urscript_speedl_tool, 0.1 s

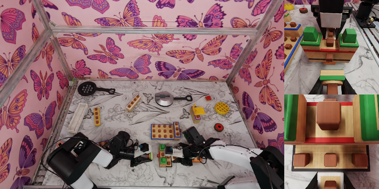R 178 864 289, -53 85 3, 2 -3 100, 31. L 49 834 285, 91 41 0, 0 -1 -100, 30. Camera 879, 1 77 64, 100 -1 0

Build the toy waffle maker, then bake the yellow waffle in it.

speedl(in_tool([0.000, 0.000, 0.000, 0.00, 0.00, 0.00]), a=5) # right
rq_move(211) # right
speedl(in_tool([0.000, 0.000, 0.000, 0.00, 0.00, 0.00]), a=5) # left
rq_move(212) # left
